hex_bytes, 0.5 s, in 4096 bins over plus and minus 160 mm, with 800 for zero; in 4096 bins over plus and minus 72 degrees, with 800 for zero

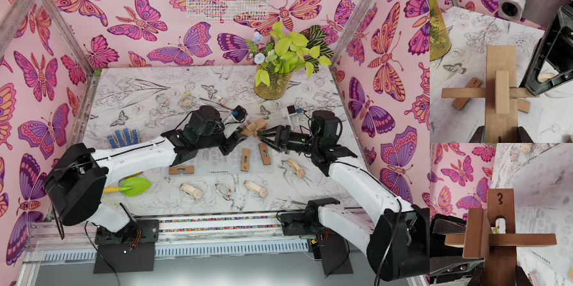R 155 649 384, -88 31 36, 38 91 17, 27. L 91 645 390, 80 46 38, 45 -4 -89, 27. Camera 825, 1 88 48, 100 -1 0

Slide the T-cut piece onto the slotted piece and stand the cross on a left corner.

7EC80280E800800800D697D980C82F80E7EF814D62
